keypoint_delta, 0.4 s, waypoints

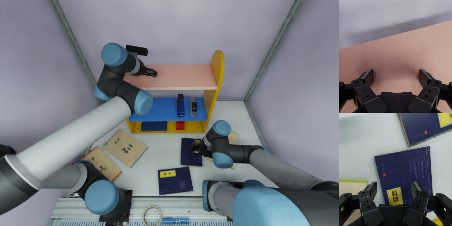R 170 835 390, -20 98 5, -94 -21 26, 62. L -121 466 651, 23 73 65, 94 0 -33, 78. Camera 898, -1 77 64, 100 1 0

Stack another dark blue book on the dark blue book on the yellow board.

R501529496503501497494499497 L501508500494504497503504495
